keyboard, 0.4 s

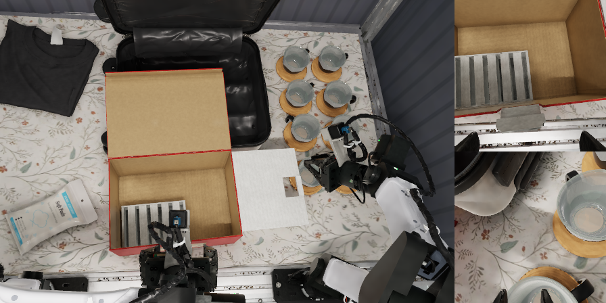R 305 800 290, -55 68 48, 81 29 52, 27. L -1 692 67, 4 82 57, 100 -7 2, 82. Camera 886, 11 93 36, 99 -12 0

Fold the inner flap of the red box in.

R> a3 f2 s2 i10 q14 L> f1
